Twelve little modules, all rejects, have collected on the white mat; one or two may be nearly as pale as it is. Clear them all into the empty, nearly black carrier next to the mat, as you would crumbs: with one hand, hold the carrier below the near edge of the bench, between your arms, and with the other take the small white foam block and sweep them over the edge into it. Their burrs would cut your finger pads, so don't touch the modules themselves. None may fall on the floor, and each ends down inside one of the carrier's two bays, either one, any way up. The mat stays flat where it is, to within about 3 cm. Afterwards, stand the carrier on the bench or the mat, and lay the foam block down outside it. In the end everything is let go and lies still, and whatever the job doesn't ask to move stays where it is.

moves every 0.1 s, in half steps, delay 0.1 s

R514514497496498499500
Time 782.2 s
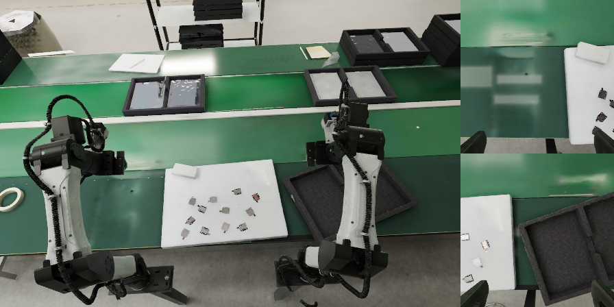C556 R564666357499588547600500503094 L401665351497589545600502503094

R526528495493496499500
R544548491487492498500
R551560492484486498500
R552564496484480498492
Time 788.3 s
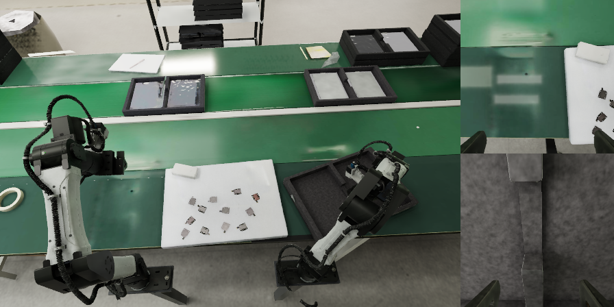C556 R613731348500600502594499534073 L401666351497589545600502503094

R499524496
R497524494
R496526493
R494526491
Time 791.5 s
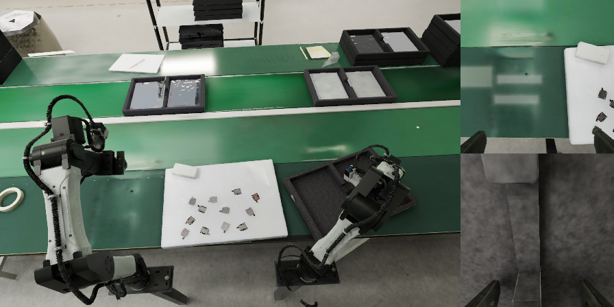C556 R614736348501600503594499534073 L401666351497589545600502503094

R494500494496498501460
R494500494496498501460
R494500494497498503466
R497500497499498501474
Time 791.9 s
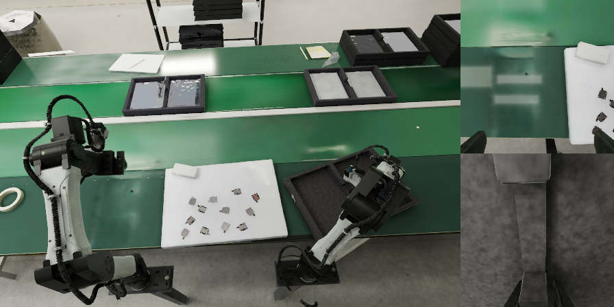C556 R613736347500600502594500534022 L401666351497589545600502503094

R499500499499500501482
R499500499499500501482
R499500499500500500482
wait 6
R499482499
R499466499
R499426499
R499386499
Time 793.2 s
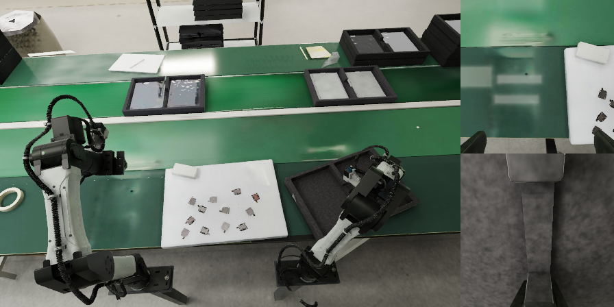C556 R613736347499600501594500535018 L401666351497589545600502503094

R499372499
R497372500
R492404494
R489432491
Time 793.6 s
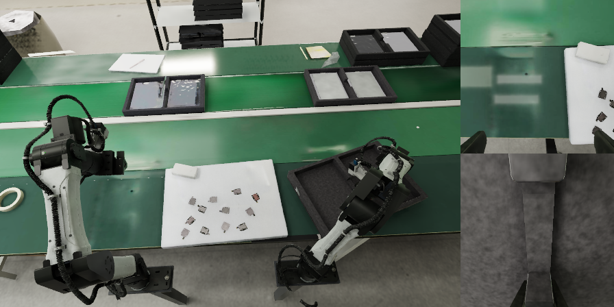C556 R615724348500600501594500535018 L401666351497589545600502503094

R489452491
R494456497
R499456501
R500456503504500496490
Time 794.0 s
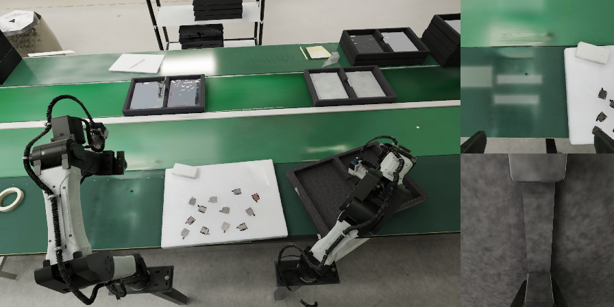C556 R613723347498600498594503535018 L401666351497589545600502503094

R501456504506500494490
R501456504507500496490
R501456507507500496490
R501456507507500496490
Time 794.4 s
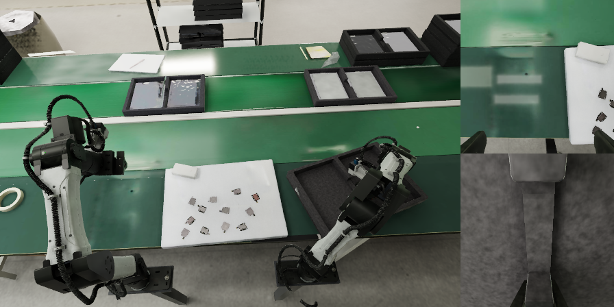C556 R613723346498600498594503535018 L401666351497589545600502503094

R501456507507500496490
R501456507507500496490
R501456507507500496490
R500462506507500496490
R497472503506500497490
R496486501
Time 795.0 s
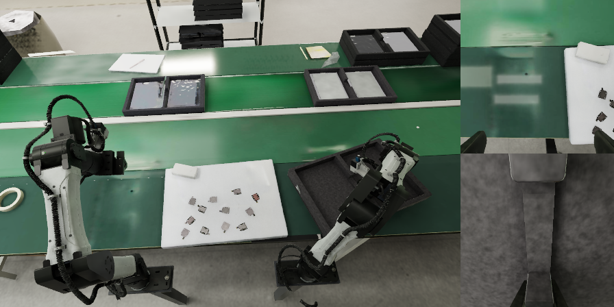C556 R614719347499600499594501535018 L401666351497589545600502503094

R496494501
R497496503
R499496504
R499496504
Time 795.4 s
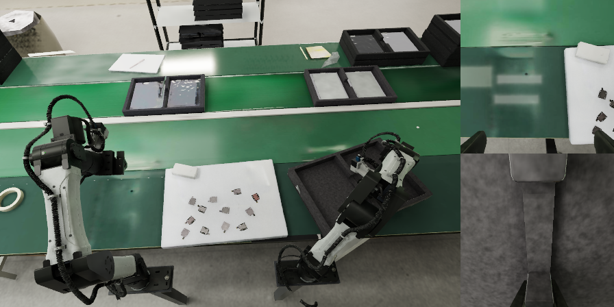C556 R613717347500600500594500535018 L401666351497589545600502503094

R500498506
R500498506
R500496506
R500496506
R500496506
R480496505
R460494505
R433494504503498500490
R409498502501496501490
R400504500
R401506502500500503490
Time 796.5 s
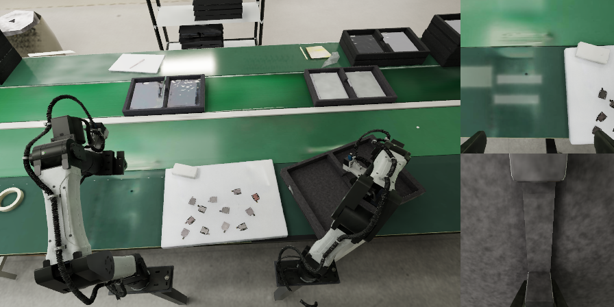C556 R605715347501600501592499538018 L401666351497589545600502503094

R404508499499502504490
R404508499
R405508498497504503490
R402508495497504503490
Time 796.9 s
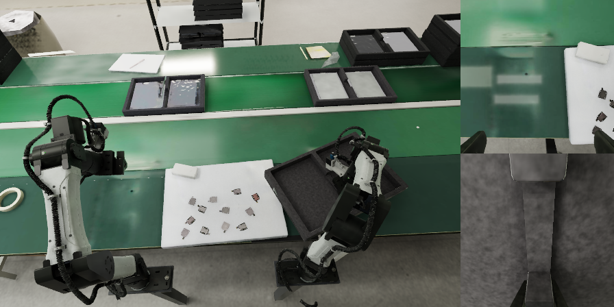C556 R590713348501600502591498542018 L401666351497589545600502503094

R402508492497504503490
R404508491496504504490
R407508491496506504490
R407510488496504504490
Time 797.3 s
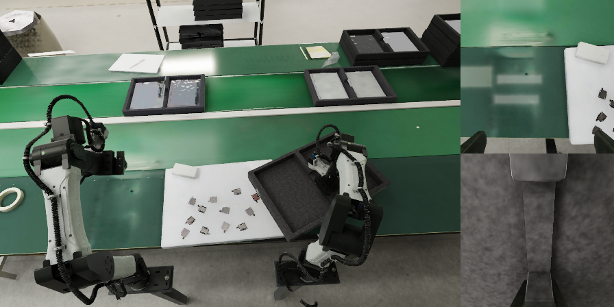C556 R575712349501600503589497546018 L401666351497589545600502503094

R407510485496504504490
R405510481494500503490
R405510478496498501490
R408510472496494501490
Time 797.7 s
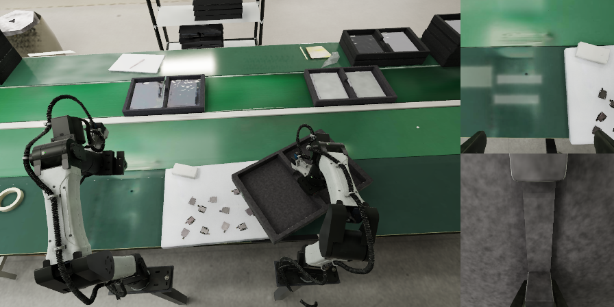C556 R560711348501600503586498550018 L401666351497589545600502503094

R413510468496492501490
R415508465496488501490
R417510464496484501490
R417510458494480500490
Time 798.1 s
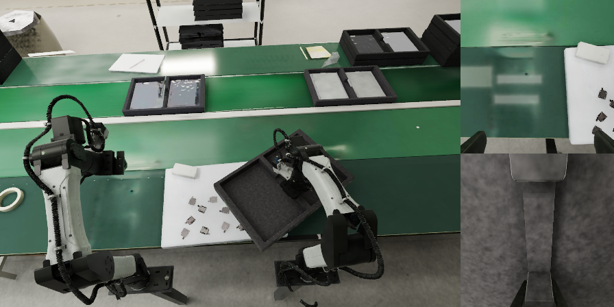C556 R547710345501600503581497558018 L401666351497589545600502503094

R420512455494478500490
R421510451494474500490
R424510448494472500490
R427510446494470500490
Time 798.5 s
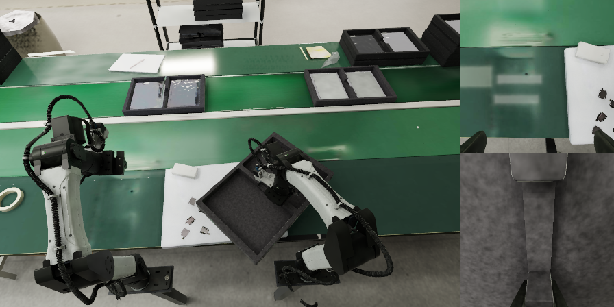C556 R532709339500600503568498573018 L401666351497589545600502503094

R428510444496468499490
R431508441497466500490
R433506437497466500490
R438506434497468500490
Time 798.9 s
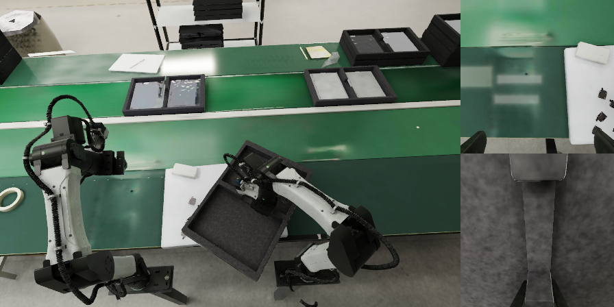C556 R520709330500600502550498586018 L401666351497589545600502503094

R441504432497470500490
R447504429497472500490
R450502426499474501490
R455502423499478501490
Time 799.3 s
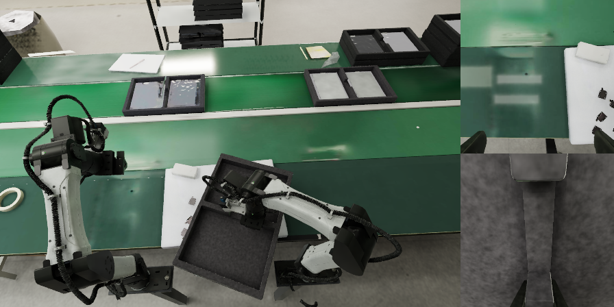C556 R510709319501600502531498595018 L401666351497589545600502503094

R460502419499482501490
R468502416499486501490
R474502413499488501490
R481504412499492501490
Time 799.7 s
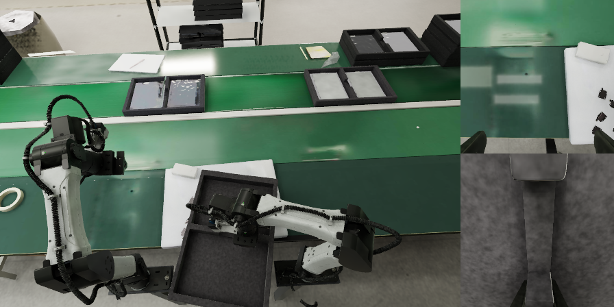C556 R504709306500600502515498599018 L401666351497589545600502503094

R488506411497496500490
R492508409499500499490
R497510408499502499490
R499510408499502499490 L503504503500504500500
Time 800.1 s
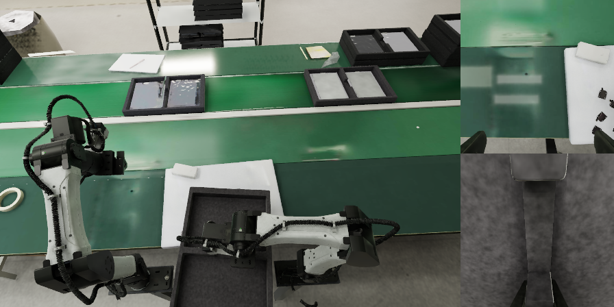C556 R501708291499600502506498600018 L401666351497589545600502503094

R499510411499504499490 L506508506500508500500
R499510411499504499490 L517522517500524500500
R497510411499504499490 L527536527500538500500
R491510411499504499490 L535544539500550500500
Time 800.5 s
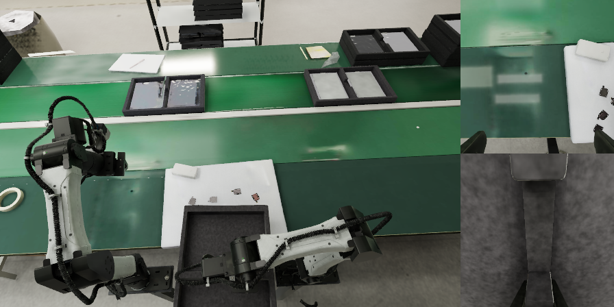C556 R502708277498600502500498600018 L402668351498590544600502499094

R485512408499504499490 L542544546503556500500
R483522408499502499490 L548544551504560499500
R484530407499502499490 L549544550504562499500
R482552416 L549544550504564499500
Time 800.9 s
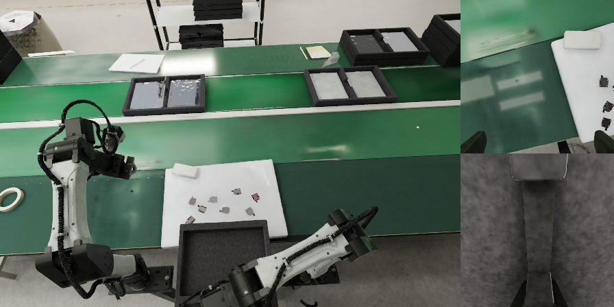C556 R502708263500600503495497600018 L406675356508591540597502475094

R477566422497504503490 L549546550506564497500
R474586442496506504490 L552546547506564497500
R481604457497506503490 L552546544506564497500
R486616474499506501490 L552546544504564496500
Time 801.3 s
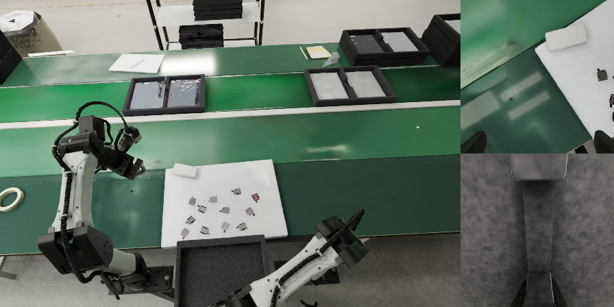C556 R501715254500600503494497600018 L412683363519591536586502449094

R487616479497504503490 L552548542503564497500
R483614480496504504490 L552550542501564496500
R483614480494502506490 L553544540504564496500
R483614480494502506490 L552538542506564494500
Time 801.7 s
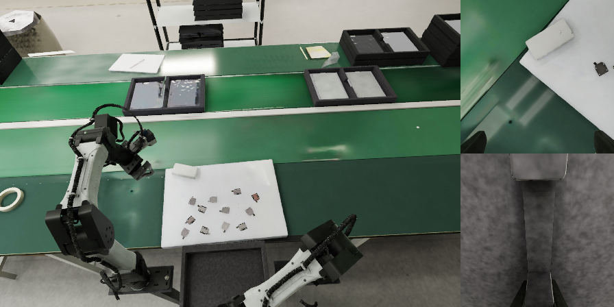C556 R502730254502600504495496600018 L418693368529592526568500426094

R485614481496502507490 L551530543509564494500
R486614483496502507490 L552528544509564494495
R487614484496502507490 L552532542506562494495
R493610490496502507490 L553534537504562493500
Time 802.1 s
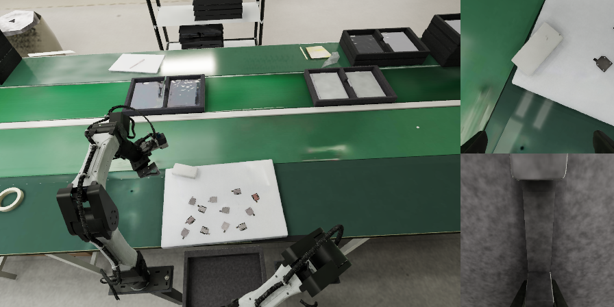C556 R501745253502600504495496600018 L424701375535592517543500410091

R496608493496502507490 L552536533501562493500
R510584516496502507490 L551536529499562493500
R522564534496502507490 L551538523496562493500
R535540555496502504490 L551542512490562493500
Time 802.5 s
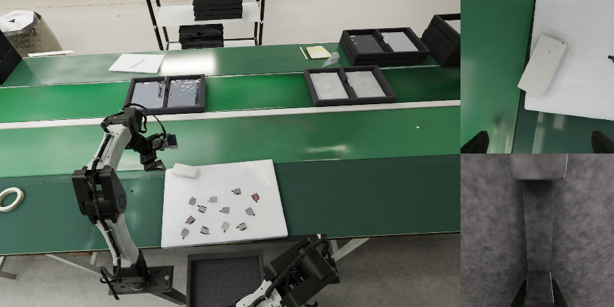C556 R503758255501600504495496600018 L430708384538592510516504401090

R535524561496500504490 L549540502487560493500
R519510543494498508490 L540528489487546493500
R512506530494494511490 L533528479485538493500
R514508528494494508490 L527526476485530493500
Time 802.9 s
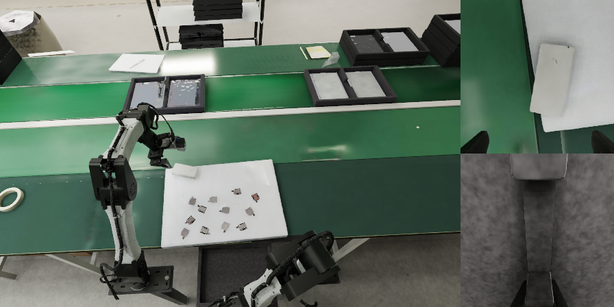C556 R509760264503600504498496600018 L435715390538592501490505401090

R518510533497496506490 L526530480485526493500
R521510533 L526532478483522494500
R515510521499494504490 L523522475483518494500
R511510517499494504490 L519516473486512494500
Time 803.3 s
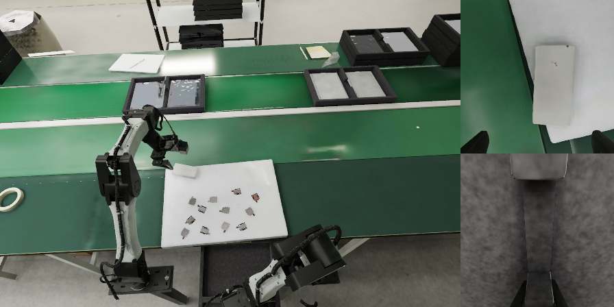C556 R512760269501600503498497600018 L437720391538592496479504402090

R510510516499494504490 L514514472486508494500
R511510517499496504490 L513518470484506496500
R514510517 L514524472484506496500
R514510517 L514530472484506496500
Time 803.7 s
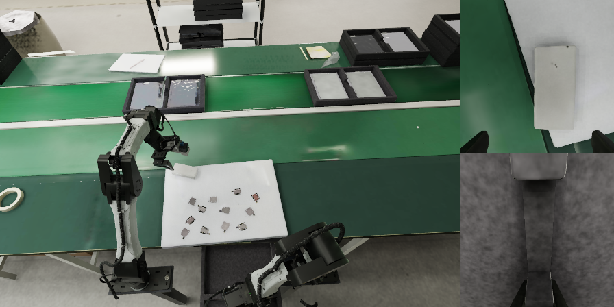C556 R513760271501600503497497600018 L437721391538592495476505403090

R513510516 L513532473484506496500
R508510511 L513528476484504496500
R506510506 L512524477486504494500
R503510503 L512520477487504496500
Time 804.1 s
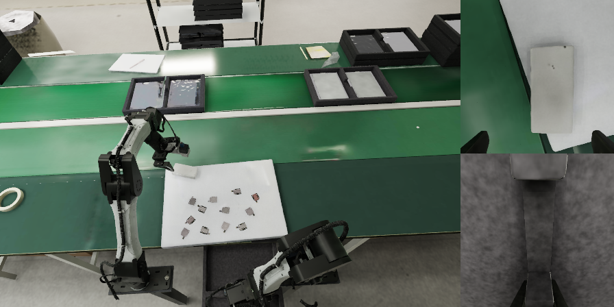C556 R514760273501600502497498600018 L438722390538592494475504403090

R504510501 L512518477487504496500
R504510501 L512518477487502496500
R504510501 L512516477487502496500
R506510503 L512516477487502496500
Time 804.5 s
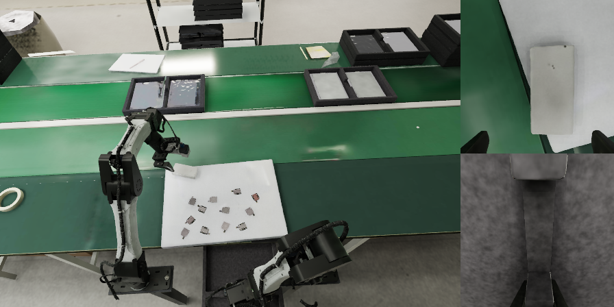C556 R514760273501600502496498600018 L438723390538592494475504403090

R506510503 L513514479487502496500
R504508501 L513514479487502496500
R500506500 L512514477487502496500
R500506500 L512514477487502496500
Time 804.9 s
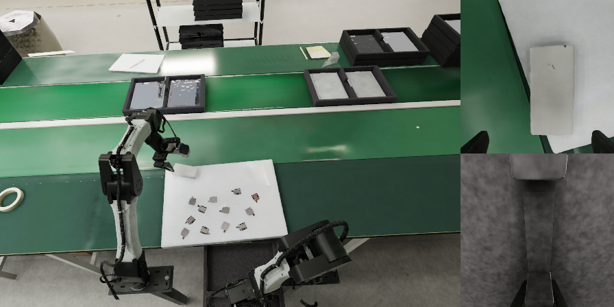C556 R515761273501600502496498600018 L438723390538592494475504403090

R501506501 L512514477487502496500
R501506501 L512514477487502496500
R501506501 L512514477486502494500
R501506501 L512512480487502496500
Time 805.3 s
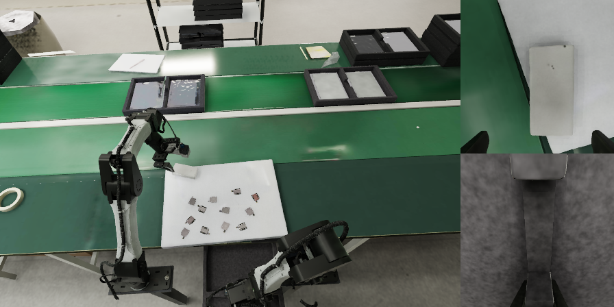C556 R515761273500600502496498600018 L438723390538592493475503403090

R501506501 L510510482487502496500
R501504501 L509504483490502496500
L509502483490502496500
L509500483490502496500
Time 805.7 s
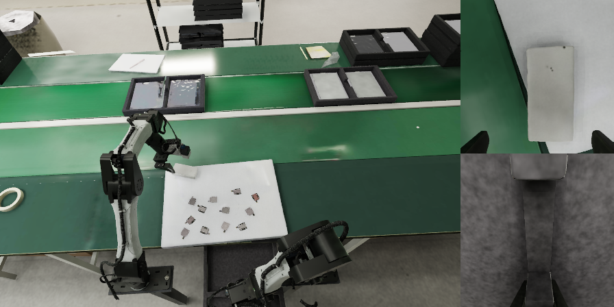C556 R515761273500600502495498600018 L438725390538592492474502403090

L509498483490502496500
L509498483490502496500
L509498483492502497500
L509498483492502497500
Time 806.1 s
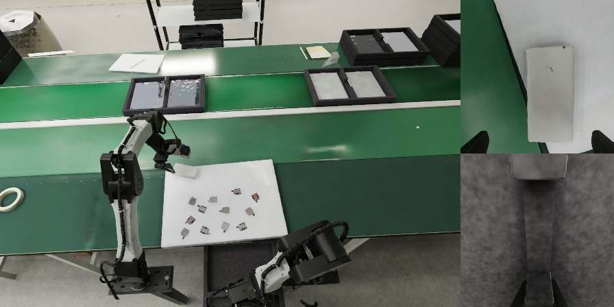C556 R515761273500600502495498600018 L438725390538592492474502403090

L507498482492500497500
L506498483492500497500
L506498483492500497500
L506498483492500497500
L516502479492500497500
L527508476492500497500
L536512473493498496500
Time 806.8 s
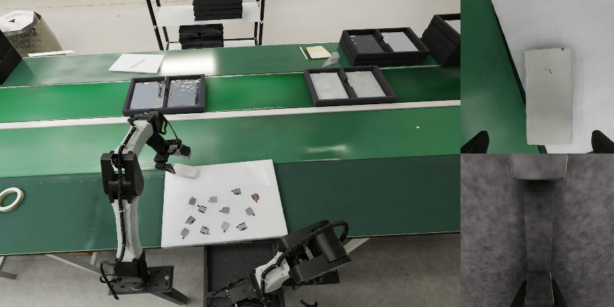C556 R515761273500600502495498600018 L439726388538592490473500404090

L537508483
L530498496501494496500
L520488506507494496500
L513486510509494497500
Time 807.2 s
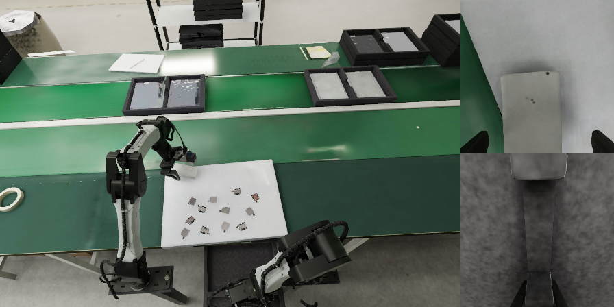C556 R515761273500600502495498600018 L444731384538591484472495404090

L511490506507494496500
L508484509509496497500
L508484509509496497500
L507484510509496497500
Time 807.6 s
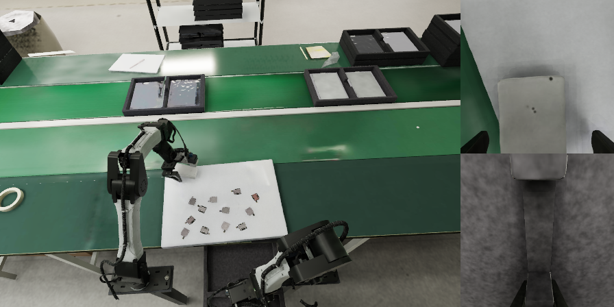C556 R515761273500600502495498600018 L445734384538591484473495404090

L506486509507496496500
L506482509507496496500
L506478509507496496500
L506478509507496496500
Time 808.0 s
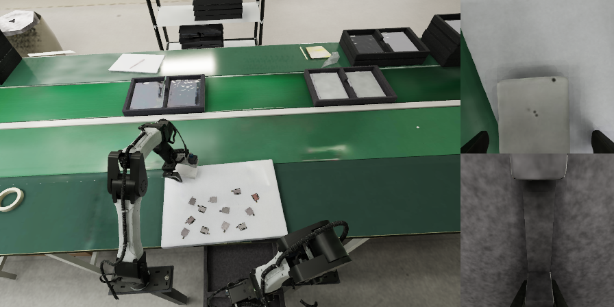C556 R515761273500600502495498600018 L445735384538591485473495404090

L506476509506496497500
L506476509506496497500
L506476509506496497500
L506476509506496497500
L506476509506496497500
L506476509507498496500
L504478507507498496500
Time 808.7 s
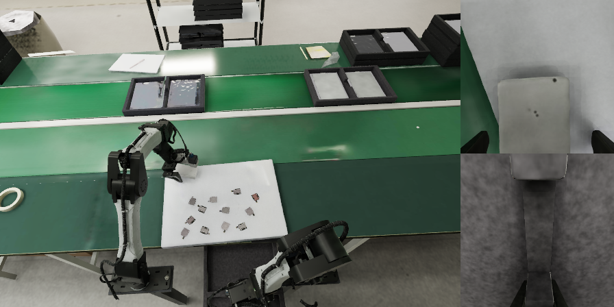C556 R515761273500600502495498600018 L445735384539591485474495404090

L503480506506500497500
L501486501
L500490500
L500492500
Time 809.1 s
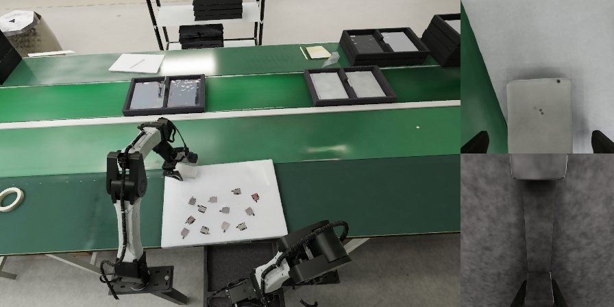C556 R515761273500600502495498600018 L445733385540591487475498403090

L500490500
L500490500
L500490500
L500490500
L500492500
L500492500
L500492500
L500494500
L500494500
L500494500
L500494500
L500494500
L500492500
L500494500
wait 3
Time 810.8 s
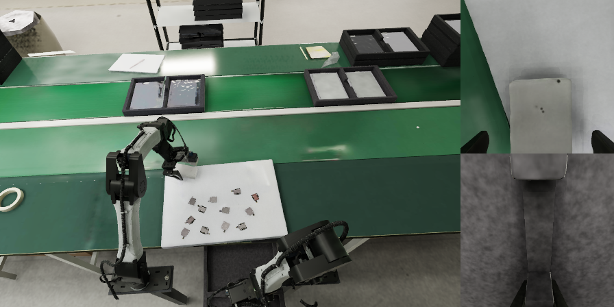C556 R515761273500600502495498600018 L445733385540591488475499403090

L501498499500500500460
L500498500500500500460
L500498500500500500460
L499500499500500500460
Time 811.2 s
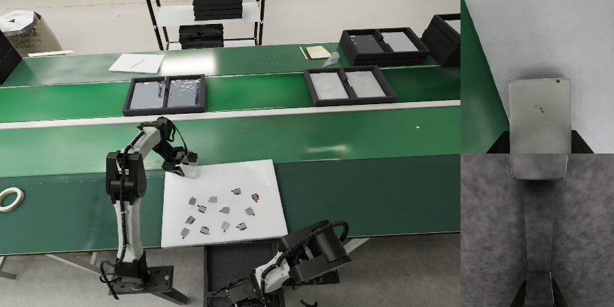C556 R515761273500600502495498600018 L445732385540591488475499403046

L501500499500500500460
L501500499500500500461
L499500499500500500461
L500500497500500500461
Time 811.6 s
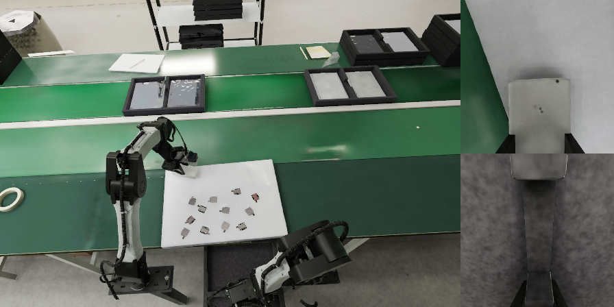C556 R515761273500600502495498600018 L445732385540591488475499403039

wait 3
L500504497
L500504497
L500504497
L500486497
L500466497
L501440499
